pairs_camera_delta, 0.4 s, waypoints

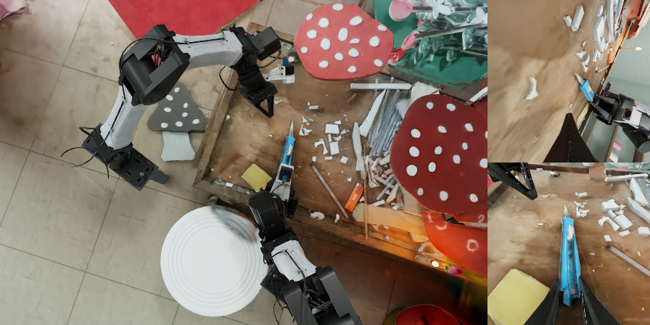R 104 49 999, 21 -65 73, 97 25 -5, 30. L 71 -136 1005, 44 72 54, 39 39 -83, 0. Camera 1010, 0 -15 -99

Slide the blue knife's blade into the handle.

R: rotation rx=-0.4 ry=-0.4 rz=+0.1 grip=-9 | L: position x=+0 y=+0 z=+0 rotation rx=+0.3 ry=+0.1 rz=+0.1
